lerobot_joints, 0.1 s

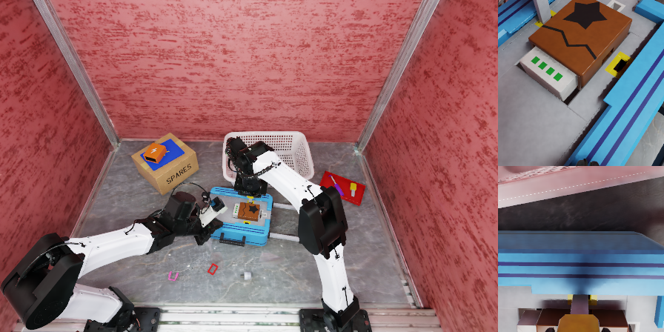R joints 36 120 111 -73 6 45, 364 -57 137, 18 0 -98, -15 -99 -3, 23. L joints -35 80 36 3 19 16, 265 45 103, 38 -67 -63, -87 -49 0, 0. Camera -135 -45 882, 64 -1 -77, 1 -100 1
{"right_j1.pos": 36.4, "right_j2.pos": 120.1, "right_j3.pos": 111.3, "right_j4.pos": -72.9, "right_j5.pos": 5.6, "right_j6.pos": 44.7, "right_grip.pos": 26, "left_j1.pos": -35.4, "left_j2.pos": 80.2, "left_j3.pos": 36.0, "left_j4.pos": 2.5, "left_j5.pos": 18.9, "left_j6.pos": 15.9, "left_grip.pos": 0}

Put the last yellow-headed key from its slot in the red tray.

{"right_j1.pos": 36.4, "right_j2.pos": 120.4, "right_j3.pos": 113.9, "right_j4.pos": -75.6, "right_j5.pos": 5.7, "right_j6.pos": 44.7, "right_grip.pos": 13, "left_j1.pos": -35.5, "left_j2.pos": 81.4, "left_j3.pos": 35.0, "left_j4.pos": -0.2, "left_j5.pos": 17.8, "left_j6.pos": 15.9, "left_grip.pos": 0}
